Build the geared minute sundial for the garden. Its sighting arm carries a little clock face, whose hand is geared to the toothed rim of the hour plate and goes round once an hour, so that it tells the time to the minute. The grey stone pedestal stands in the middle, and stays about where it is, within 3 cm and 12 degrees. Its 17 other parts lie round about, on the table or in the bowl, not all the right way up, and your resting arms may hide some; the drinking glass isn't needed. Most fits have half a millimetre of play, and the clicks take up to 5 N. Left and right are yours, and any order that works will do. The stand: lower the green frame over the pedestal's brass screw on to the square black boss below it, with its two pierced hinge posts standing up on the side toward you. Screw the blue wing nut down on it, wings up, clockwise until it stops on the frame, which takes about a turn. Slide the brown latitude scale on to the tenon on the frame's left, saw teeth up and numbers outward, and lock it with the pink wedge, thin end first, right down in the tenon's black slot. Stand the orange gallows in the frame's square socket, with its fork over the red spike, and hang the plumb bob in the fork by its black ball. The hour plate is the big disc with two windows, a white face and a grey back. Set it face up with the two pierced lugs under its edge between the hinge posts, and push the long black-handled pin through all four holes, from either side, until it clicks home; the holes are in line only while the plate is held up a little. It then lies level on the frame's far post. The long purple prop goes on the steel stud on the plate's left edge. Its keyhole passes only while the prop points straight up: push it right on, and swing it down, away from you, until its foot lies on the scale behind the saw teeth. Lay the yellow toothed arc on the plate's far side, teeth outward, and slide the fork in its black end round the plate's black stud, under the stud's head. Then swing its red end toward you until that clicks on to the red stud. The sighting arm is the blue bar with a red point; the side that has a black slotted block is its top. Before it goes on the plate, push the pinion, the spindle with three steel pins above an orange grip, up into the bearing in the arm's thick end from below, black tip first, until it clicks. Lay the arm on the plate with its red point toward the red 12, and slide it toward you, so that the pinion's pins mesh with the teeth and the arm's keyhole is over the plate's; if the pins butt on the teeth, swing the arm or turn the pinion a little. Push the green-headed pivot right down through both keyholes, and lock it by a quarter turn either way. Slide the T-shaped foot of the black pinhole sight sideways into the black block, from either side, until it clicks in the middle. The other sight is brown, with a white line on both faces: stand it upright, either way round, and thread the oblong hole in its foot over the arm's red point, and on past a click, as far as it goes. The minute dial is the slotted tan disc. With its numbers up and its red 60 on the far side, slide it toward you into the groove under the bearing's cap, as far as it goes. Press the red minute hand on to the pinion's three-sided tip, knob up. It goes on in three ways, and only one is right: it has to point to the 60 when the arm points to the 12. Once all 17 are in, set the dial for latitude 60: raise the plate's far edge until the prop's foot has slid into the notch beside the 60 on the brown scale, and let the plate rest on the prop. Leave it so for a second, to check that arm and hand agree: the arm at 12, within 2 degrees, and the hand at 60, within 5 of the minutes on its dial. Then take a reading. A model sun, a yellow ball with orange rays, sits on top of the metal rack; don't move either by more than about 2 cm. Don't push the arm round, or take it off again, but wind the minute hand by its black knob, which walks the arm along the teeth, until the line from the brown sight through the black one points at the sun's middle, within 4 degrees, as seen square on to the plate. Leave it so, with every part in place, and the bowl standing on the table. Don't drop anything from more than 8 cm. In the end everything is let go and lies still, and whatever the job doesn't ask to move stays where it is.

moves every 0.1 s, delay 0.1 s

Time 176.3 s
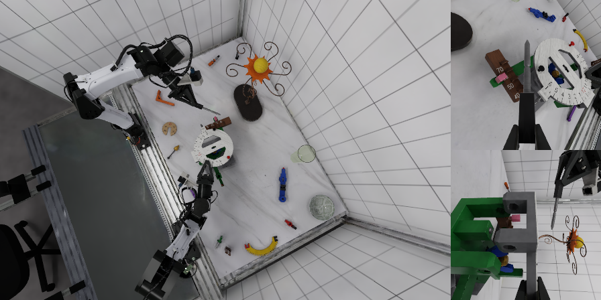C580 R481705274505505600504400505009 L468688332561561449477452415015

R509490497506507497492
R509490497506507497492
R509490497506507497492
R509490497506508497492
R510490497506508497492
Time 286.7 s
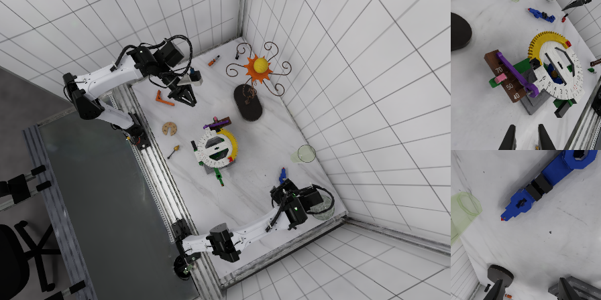C580 R563717249505591542422529445050 L468688331561561449478451415020

R510517480499525514500
R509518480499525514500
R510520479499525514500
R511521479499525514500
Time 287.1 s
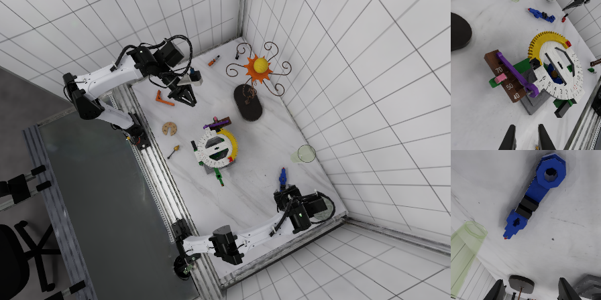C580 R566719244505591541408520466050 L468688331561561449478451415020

R511521479499525514500
R513521481499525513500
R515519484500524511500
R512521484500522510500
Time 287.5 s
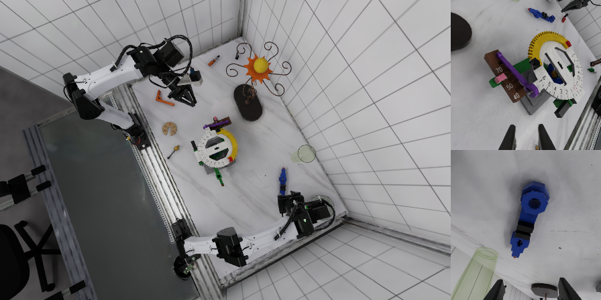C580 R570724238505591540401510490050 L468688331561561449478451415020

R509523484499519510500
R505524485499515510500
R501525486498512510500
R498525492497507508500
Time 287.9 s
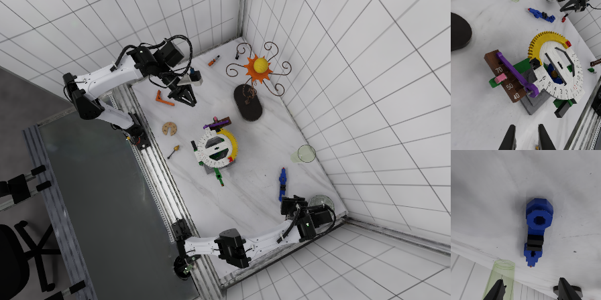C580 R574727235507591541400505506050 L468688331561561449478451415020

R496524496496503506500
R496523498495500504500
R495523498495500505500
R493523500496499505500
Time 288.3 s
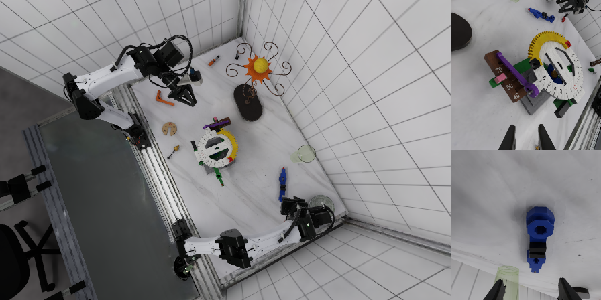C580 R574729235507591541400503509050 L468688331561561449478451415020

R491523502496499506500
R492521501496499505500
R493518499496500505500
R494517497496500505500
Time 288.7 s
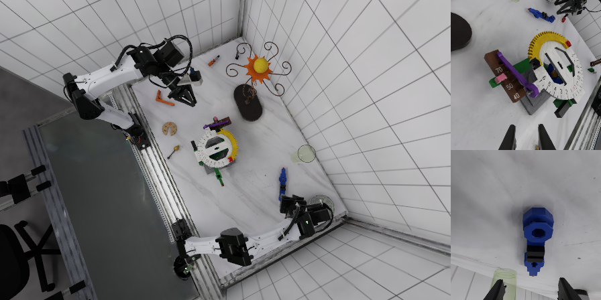C580 R574731237505591540400503507050 L468688331561561449478451415020

R494516495496500505500
R494516495496500505500
R494515495496500504500
R494514495496500504500
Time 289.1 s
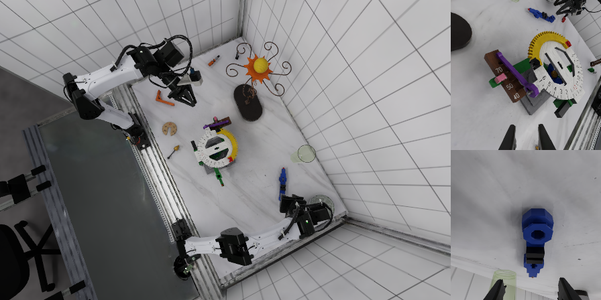C580 R574731237505591540400502508050 L468688331561561449478451415020

R494514495496500504500
R495513495496500504500
R494513495496500504500
R494513495496500504500
R495513495496500504500
R494513495496500504500
R494513495496500504500
R494513495496500504500
R494513495496500504500
R494513495496500504500
R495512495496500504500
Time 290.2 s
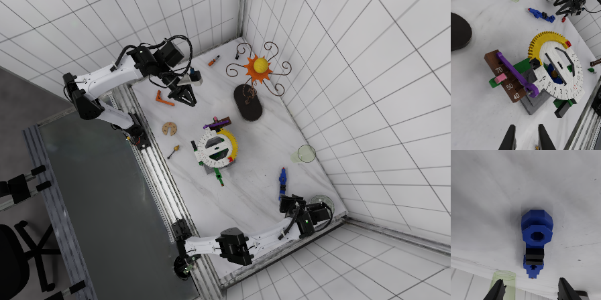C580 R573732236505592540400502508050 L468688331561561449478451415020

R495511496497500503500
R496507498498500502500
R497502499
hold
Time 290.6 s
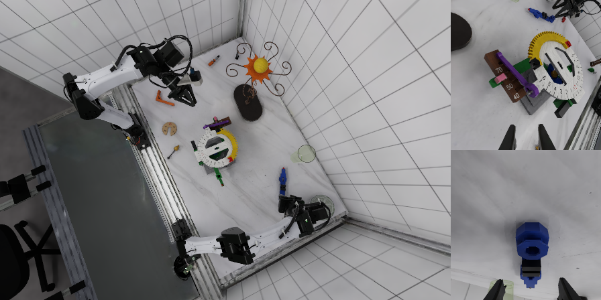C580 R572735236502592538400499508050 L468688331561561449478451415020

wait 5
R500498500
hold
R502504502
R505510505500500498500
R504516507
R503520508
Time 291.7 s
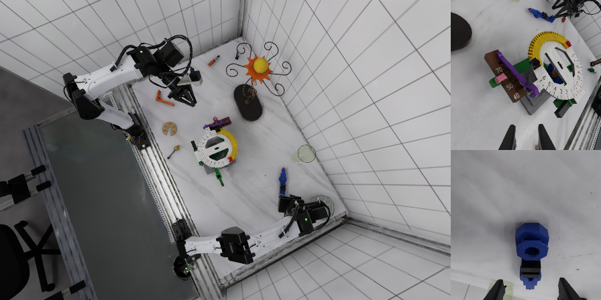C580 R572738237502593537400500507050 L468688331561561449478451415020

R503519507
R505514505
R504513504
R502514503
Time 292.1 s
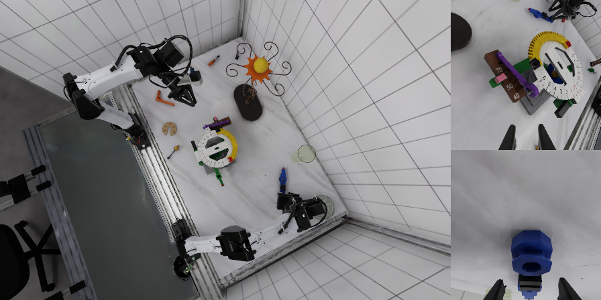C580 R572740238503593537400501507050 L468688331561561449478451415020

R501515503500501501500
R501514503
R501512502500500501500
R499512501499500502500
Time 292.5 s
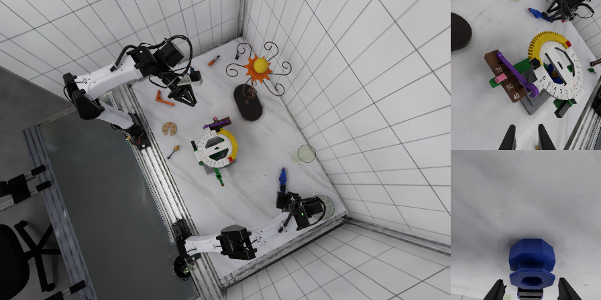C580 R572743239503593537400500508050 L468688331561561449478451415020

R499510501
R499509501
R500506501
R501504500
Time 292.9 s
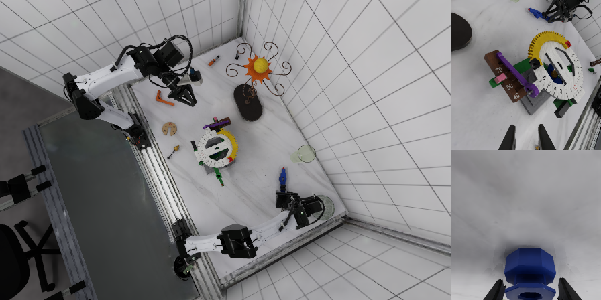C580 R572745239502593537400499507050 L468688331561561449478451415020

R502503500
R502503500
R502503500
R502503500
R502503500
R502503500
R502503500
R502503500
R502503500
R502503500
R502503500
R502503500
R502503500
R502503500
R502503500
R502503500
R502503500
R502503500
R502503500
R502502500
R502502500
R502501500501500499460
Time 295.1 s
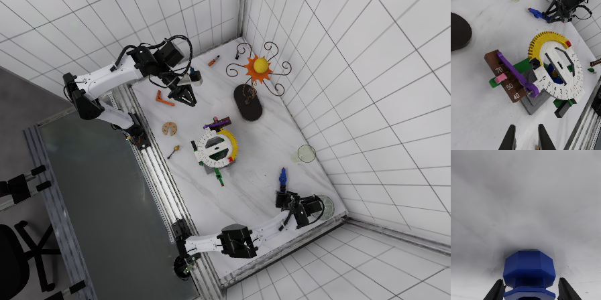C580 R572745239502593537400499507050 L468688331561561449478451415020

R502501500501500499460
R501501500500500500470
R500502500500500500477
R501502499500500500477
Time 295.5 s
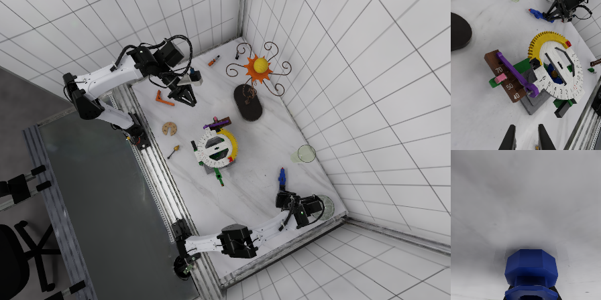C580 R572745240502593537400499507024 L468688331561561449478451415020

R501502500500500500477
hold
hold
R501502499
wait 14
R498484500500499500490
R495466499500497500490
R486462488500491499490
R476461477501485498490
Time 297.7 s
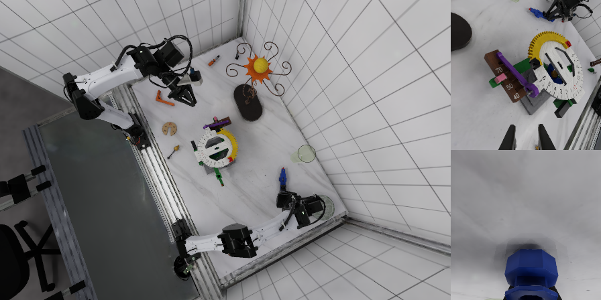C580 R573742239502593536400500505024 L468688331561561449478451415020

R470466473501483498490
R468463470502481496490
R468460473504479494490
R466463477504478494490
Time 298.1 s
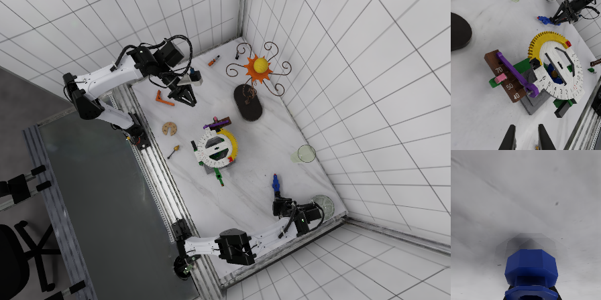C580 R563741229493594533401496490024 L468688331561561449478451415020

R465468476503478494490
R464472474502478495490
R464475473501479495490
R465476471501479495490
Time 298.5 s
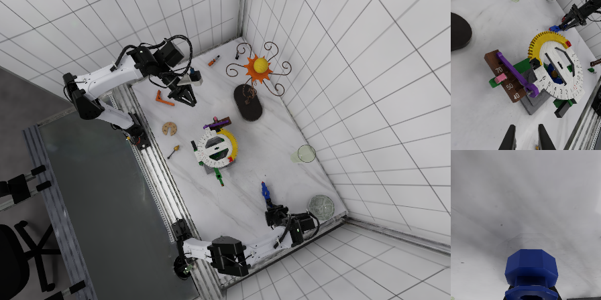C580 R552739221486594532404496471024 L468688331561561449478451415020

R464478470500478495490
R465479471500479495490
R463482470500479496490
R463484471500479496490
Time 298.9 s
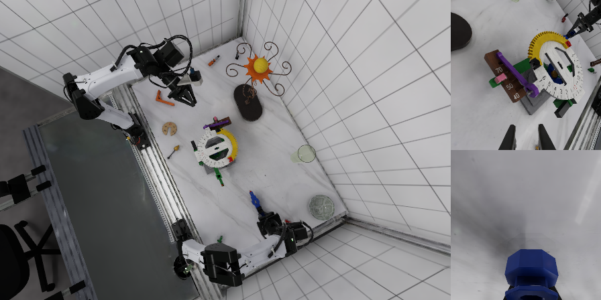C580 R542739212481594529411496454024 L468688331561561449478451415020

R466486473501481496490
R476484481501485496490
R482487485501488495490
R485490488501489495490
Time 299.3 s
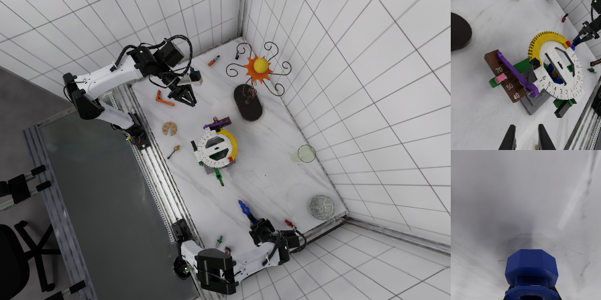C580 R535740205477594525419496441024 L468688331561561449478451415020

R484492488501491495490
R488491489501492494490
R493490495502495495490
R497490500503498496490
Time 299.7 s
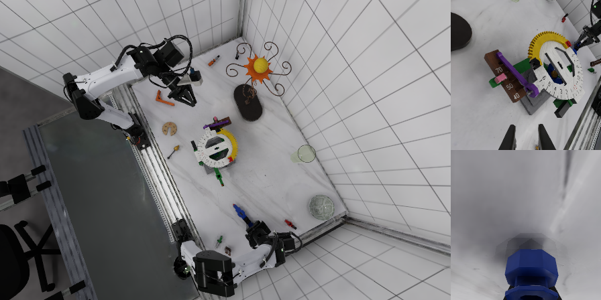C580 R531743201475594524423496436024 L468688331561561449478451415020

R498491503504500497490
R496492503504500498490
R494494503503500499490
R494496502
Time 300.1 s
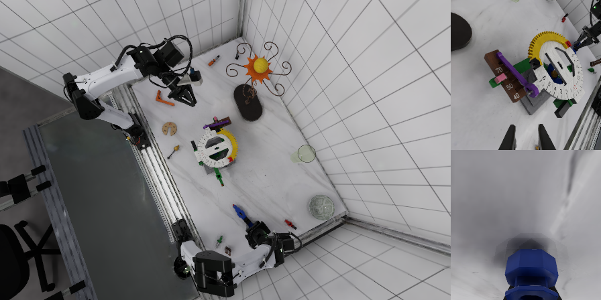C580 R531744202476594524423497436024 L468688331561561449478451415020

R494495502
R495493502
R495492502
R495492502
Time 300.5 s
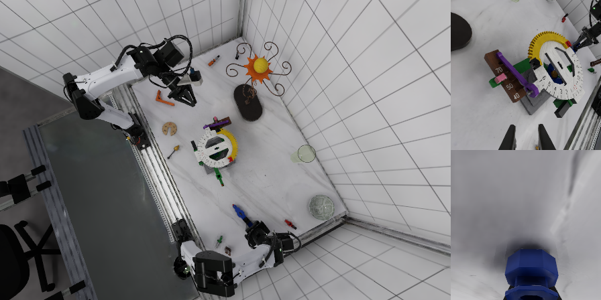C580 R531745202476594525423497436024 L468688331561561449478451415020

R495492502
R495492501
R495492501
R496492501
R496491501
R496491501
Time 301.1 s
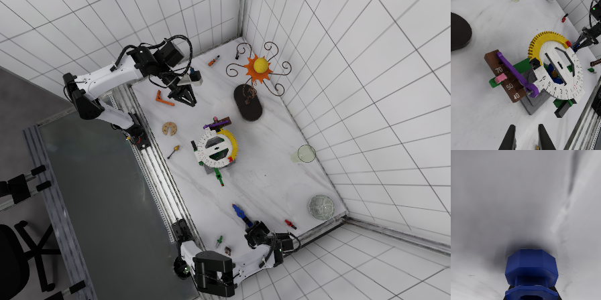C580 R530745202476594526423498436024 L468688331561561449478451415020

R496491501
R496491501
R496491501
R497492501
R499492501
R500494501
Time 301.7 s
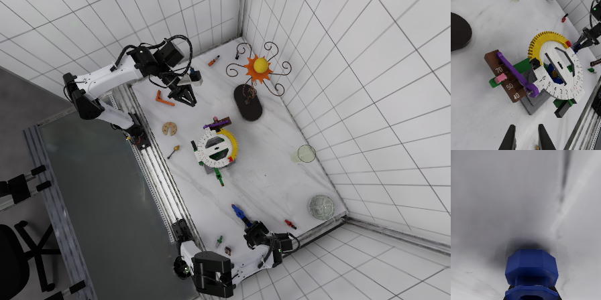C580 R530744202477594526423499436024 L468688331561561449478451415020

R499495501
R499496501
R499496501
R499496501
R499496501
R499496501
R499496501
R499496500
R499498500
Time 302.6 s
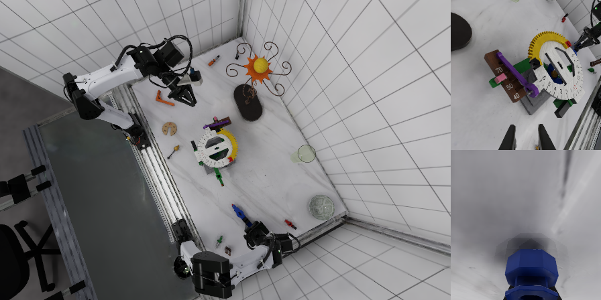C580 R530743202477594526423500436024 L468688331561561449478451415020

hold
R500501500
R501503500
R501505500
R501506500501500500490
R501508500
R502509500
R503509499
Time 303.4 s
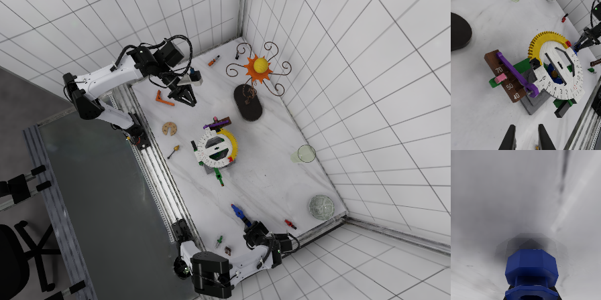C580 R529743202477593527424500435024 L468688331561561449478451415020

R503509499
R502509499
R502508499
R502507499
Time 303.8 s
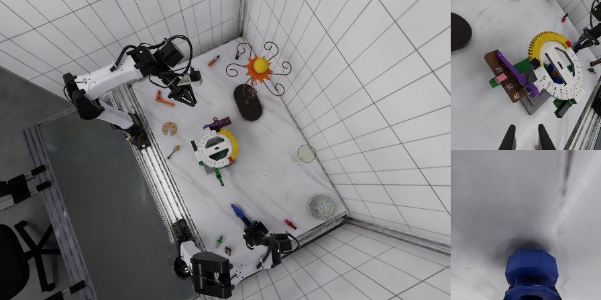C580 R529744202477593527424500435024 L468688331561561449478451415020

R502507499
R502506499
R503506499
R503506499
R503506499
R503506499
R503506499
R503506499
R502506499
R501506499
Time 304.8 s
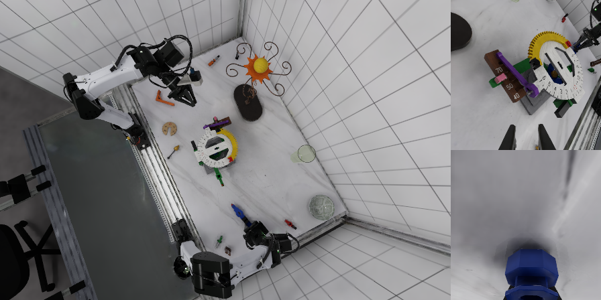C580 R530744202478594527424501436024 L468688331561561449478451415020

R500505500
R499505500
R499505500
R499505500
R499505500
R499505500
R499505500
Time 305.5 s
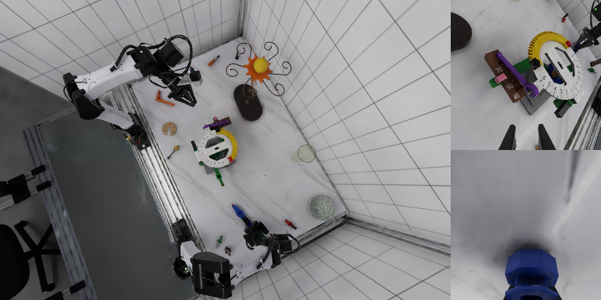C580 R530745202478594527423501436024 L468688331561561449478451415020

R499504500
R499503500
R499503500
R499503500
R499503500
R500501500
R500500500500500500490
R500500499500500500520
R500500500500500500520
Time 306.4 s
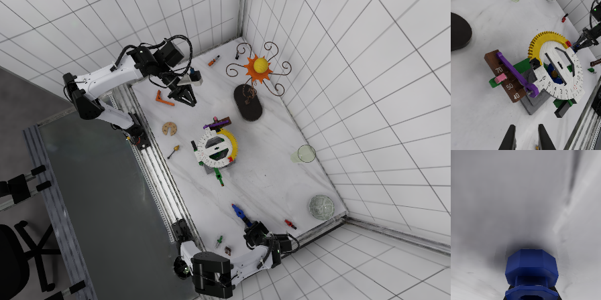C580 R530745202478593528423501436025 L468688331561561449478451415020

R500500500500500500517
hold
R501497500
R501497500
